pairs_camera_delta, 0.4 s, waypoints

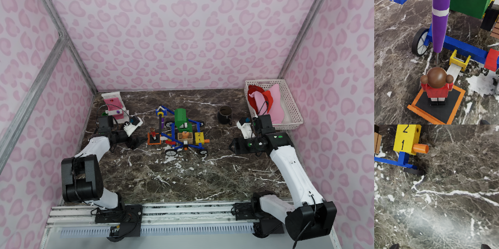R 220 98 898, -38 18 90, 92 -4 40, 67. L -223 45 1004, 68 -10 72, 57 69 -45, 74. Camera 986, 0 -55 -83

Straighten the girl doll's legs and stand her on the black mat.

R: position x=+0 y=+0 z=+0 grip=-1 | L: position x=-9 y=+0 z=-25 rotation rx=+0.9 ry=+1.9 rz=+1.0
